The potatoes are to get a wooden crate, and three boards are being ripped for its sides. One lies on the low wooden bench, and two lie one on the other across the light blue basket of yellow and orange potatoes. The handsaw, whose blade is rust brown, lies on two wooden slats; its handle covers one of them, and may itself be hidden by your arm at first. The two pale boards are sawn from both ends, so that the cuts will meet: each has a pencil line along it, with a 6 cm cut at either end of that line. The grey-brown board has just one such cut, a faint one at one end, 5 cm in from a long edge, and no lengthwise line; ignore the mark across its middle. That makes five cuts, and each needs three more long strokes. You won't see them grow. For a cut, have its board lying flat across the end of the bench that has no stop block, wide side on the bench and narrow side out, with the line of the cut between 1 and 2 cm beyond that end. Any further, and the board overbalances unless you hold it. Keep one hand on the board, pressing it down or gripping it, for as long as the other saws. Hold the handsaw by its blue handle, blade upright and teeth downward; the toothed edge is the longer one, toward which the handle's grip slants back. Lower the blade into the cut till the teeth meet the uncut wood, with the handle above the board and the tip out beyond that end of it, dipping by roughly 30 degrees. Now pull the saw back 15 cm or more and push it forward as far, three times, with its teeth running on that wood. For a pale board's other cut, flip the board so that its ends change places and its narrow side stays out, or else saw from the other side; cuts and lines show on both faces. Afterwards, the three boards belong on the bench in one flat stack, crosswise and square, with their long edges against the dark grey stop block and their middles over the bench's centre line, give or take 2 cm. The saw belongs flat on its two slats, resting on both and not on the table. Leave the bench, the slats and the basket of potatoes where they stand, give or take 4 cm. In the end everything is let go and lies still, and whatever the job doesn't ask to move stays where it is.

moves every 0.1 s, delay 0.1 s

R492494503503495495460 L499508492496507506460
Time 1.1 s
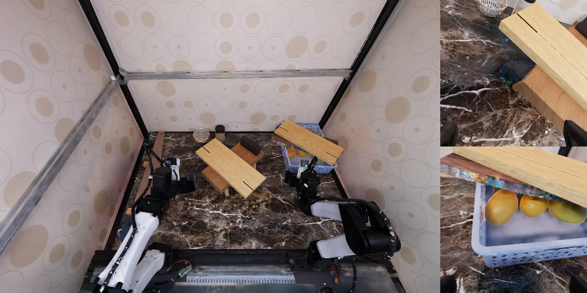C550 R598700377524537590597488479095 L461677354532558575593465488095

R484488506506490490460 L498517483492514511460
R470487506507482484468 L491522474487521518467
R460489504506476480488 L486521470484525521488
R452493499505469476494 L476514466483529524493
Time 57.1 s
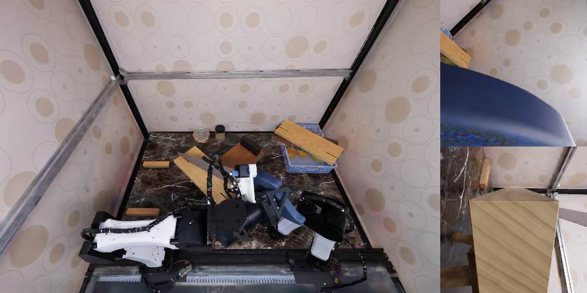C550 R504689342421500562499400500019 L539609305583502556536420451028

L506504494499503505490
L506508493499503506490
L507511493499503506490
L508512493499503507490
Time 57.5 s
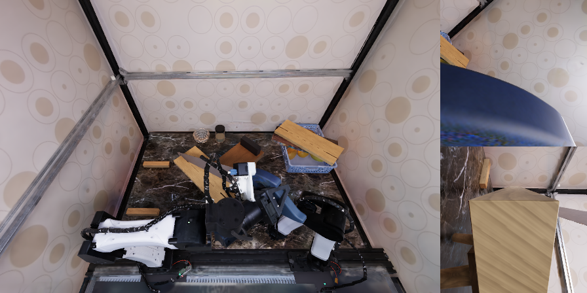C550 R504689342421500562499400500019 L539606305582501557535420451028

L508512493499503507490
L508513493499503507490
L507513494499503507490
L505513495499503506490
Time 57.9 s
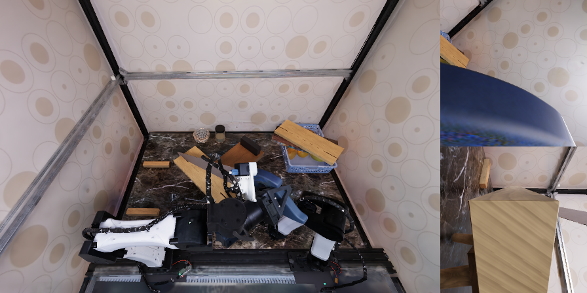C550 R504689342421500562499400500019 L540607304583503556536420451028

L503510497499502505490
L501507498499501503490
L500503499
hold
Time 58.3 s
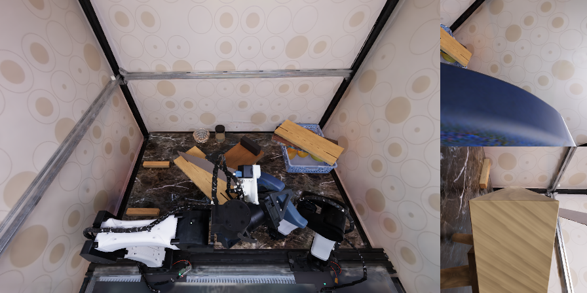C550 R504689342421500562499400500019 L541610303584506554538421451028

hold
L499499502
L499500502
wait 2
R501505499499500498490 L501499500499500498490
R501509499498500497490 L502498499497501496490
R501509499498500497490 L498501503497503495490
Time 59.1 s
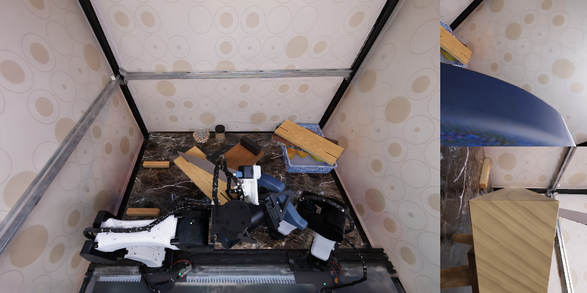C550 R504689342421500562499400500019 L541610303584507554537421452028

R500508500498500498490 L493504507498505495490
R500507500 L483511516498506495490
R500507500 L473513523498507494490
R500507500 L465512527499508492490
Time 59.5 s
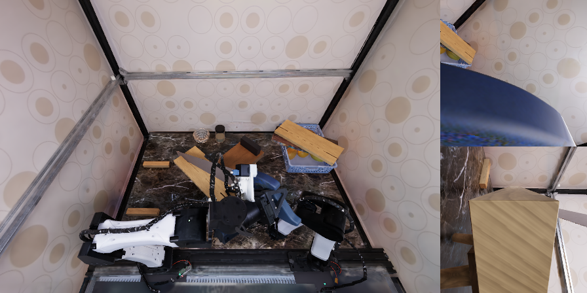C550 R504689342421500562499400500019 L536615309584509553539421452028

R500507500 L463511528500508491490
R500507500 L464512528501509491490
R500507500 L466513527502509491490
R500507500 L468514528503508492490
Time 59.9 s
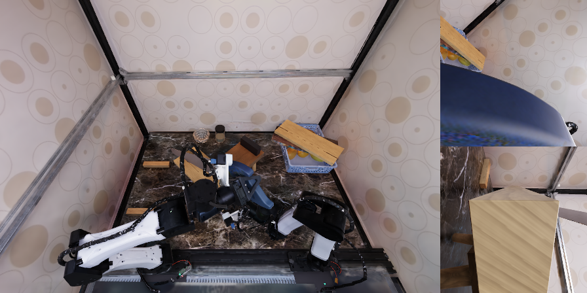C550 R504689342421500562500400500019 L520623325584506554536420452028

R500507500 L468513528503506493490
R500507500 L473510524503504494490
R500507500 L477507520502502494490
R500507500 L485502511502501495490
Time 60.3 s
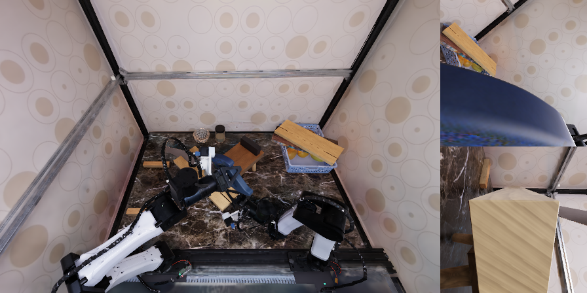C550 R504689342421500562499400500019 L510630336583506555537419454028

R500507500 L490498506502499495490
R500507500 L498493498501497495490
R500507500 L502491495500494496490
R500507500 L512484485499493496490
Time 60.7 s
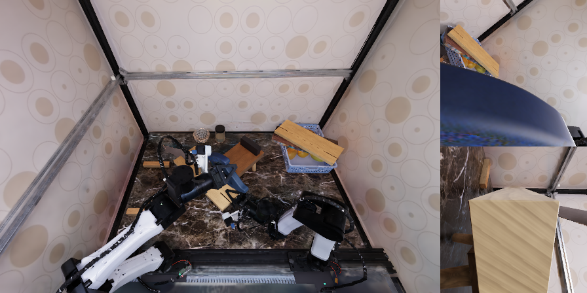C550 R504689342421500562499400500019 L510630336583506555537420453028

R500507500 L520477477498492496490
R500507500 L526470470497493496490
R500507500 L529470470496493496490
R500507500 L531472469496493497490
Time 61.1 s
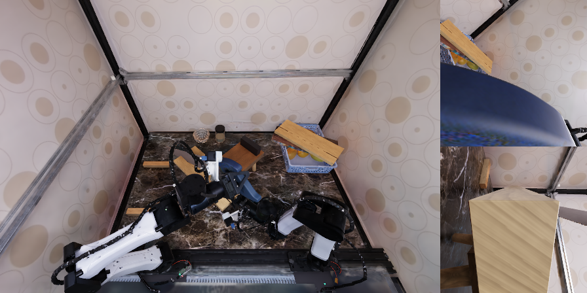C550 R504689342421500562500400500019 L521623323584506555537420452028

R500507500 L532474469496493498490
R500507500 L532474468497494498490
R500507500 L531474468497496497490
R500507500 L525476473497497496490
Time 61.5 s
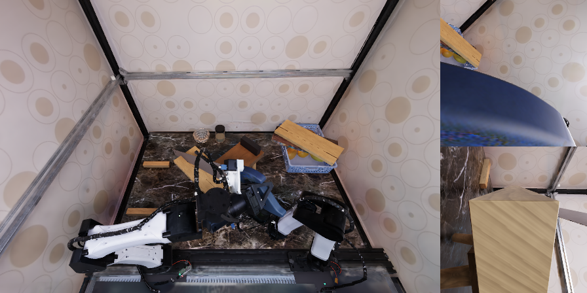C550 R504689342421500562500400500019 L535615309584508554538421452028

R500507500 L520479478497499496490
R500507500 L511485487497499496490
R500507500 L506489492497500496490
R500507500 L498496500498502495490
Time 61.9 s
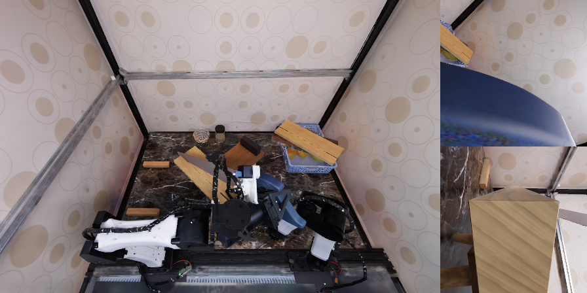C550 R504689342421500562500400500019 L541611304584507554538421452028

R500507500 L492501505498504495490
R500507500 L481508516498505495490
R500507500 L472512523498507494490
R500507500 L465513529499508492490
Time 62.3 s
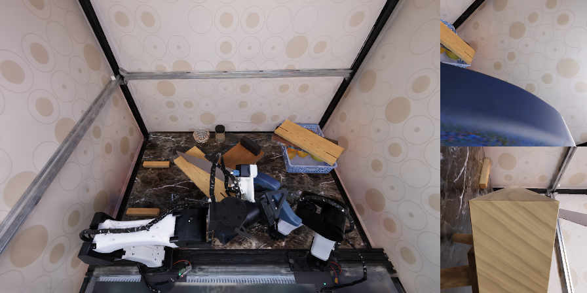C550 R504689342421500562500400500019 L536615309584508553538421452028

R500507500 L463512529500508491490
R500507500 L464513528501509491490
R500507500 L467513526502510492490
R500507500 L468513527502508493490
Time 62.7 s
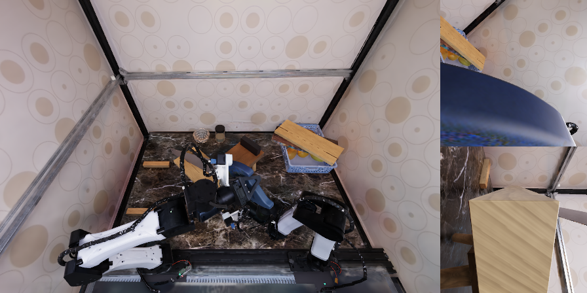C550 R504689342421500562500400500019 L522622323584506554536420453028

R500507500 L468513528503506493490
R500507500 L473511523504504494490
R500507500 L476509520504502496490
R500507500 L487504508504504498490
